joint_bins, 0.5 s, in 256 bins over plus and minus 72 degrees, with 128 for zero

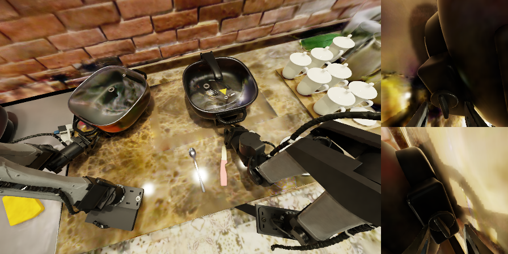R joints 38 114 21 70 15 116, 333 -101 30, 85 35 -38, -46 17 -87, 45. L joints 71 109 40 -21 69 26, 230 492 36, 88 -31 -35, 16 -51 84, 46. Camera 57 -1 567, 43 11 -90, 14 -99 -6

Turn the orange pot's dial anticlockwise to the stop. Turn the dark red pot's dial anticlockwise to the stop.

128 127 128 126 128 128 65 128 128 129 126 128 128 66
